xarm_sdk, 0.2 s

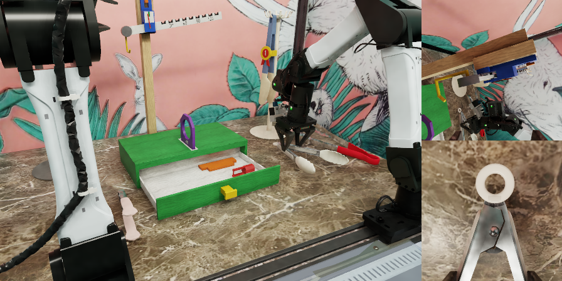R 360 -277 40, 11 0 -99, 6 -100 1, 50. L 454 201 407, 55 -81 -20, -20 -36 91, 53. Camera -320 291 410, 84 -37 -38, -40 -91 0
right.set_servo_cartesian([359.7, -276.7, 39.8, 179.7, -6.5, 3.4])
right.set_gripper_position(461)
left.set_servo_cartesian([453.6, 201.1, 406.6, 102.2, -21.4, 29.9])
left.set_gripper_position(488)

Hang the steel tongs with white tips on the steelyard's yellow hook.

right.set_servo_cartesian([373.6, -236.5, 110.1, 180.5, -14.7, 4.8])
right.set_gripper_position(79)
left.set_servo_cartesian([453.7, 201.1, 406.8, 102.1, -21.5, 30.0])
left.set_gripper_position(479)
